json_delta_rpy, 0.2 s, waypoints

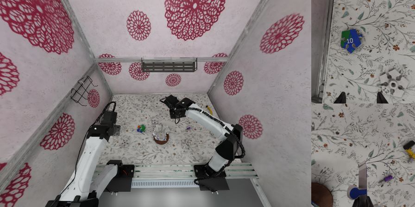R 335 -102 197, 44 -16 -88, 4 -98 20, 8. L 216 351 185, 40 31 -86, 12 -95 -28, 37. Camera -56 59 799, 64 0 -77, 0 -100 0

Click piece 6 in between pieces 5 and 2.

{"right": {"position": {"x": -25.8, "y": -15.5, "z": -22.1}, "rotation": {"roll": 6.8, "pitch": 9.2, "yaw": -7.2}, "grip": 0.00}, "left": {"position": {"x": 0.2, "y": -0.2, "z": 0.2}, "rotation": {"roll": 0.0, "pitch": 0.0, "yaw": -0.1}, "grip": 0.39}}
